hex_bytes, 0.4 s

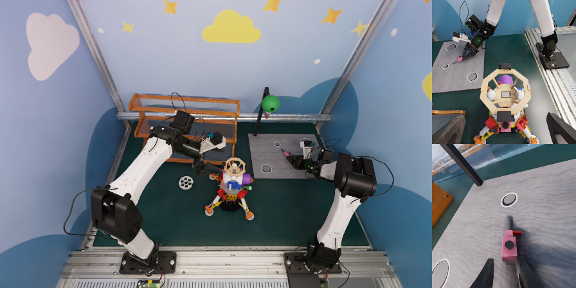R 412 854 620, -51 46 73, 84 44 31, 25. L 28 589 411, 87 49 -6, -8 2 -100, 92. Camera 882, 2 77 64, 100 -2 0

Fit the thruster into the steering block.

7F57FA87881C80B80BB89800800800800800800004
